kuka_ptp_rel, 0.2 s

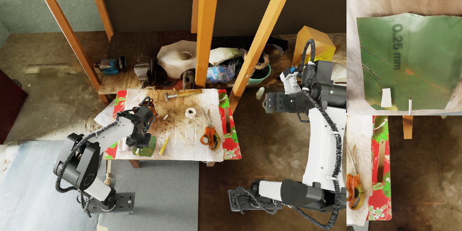R joints -13 76 98 -83 -6 -10, 277 -356 322, 50 0 -87, -2 -100 -1, 94. L joints -28 94 57 -53 0 -18, 239 181 52, 1 0 -100, -18 -98 0, 1. Camera -114 24 916, 51 0 -86, -2 -100 -2

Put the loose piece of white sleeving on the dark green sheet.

L: PTP_REL {A1 -0.05, A2 0.72, A3 -0.96, A4 1.69, A5 0.00, A6 -0.06}
L: GRIP(0.0)
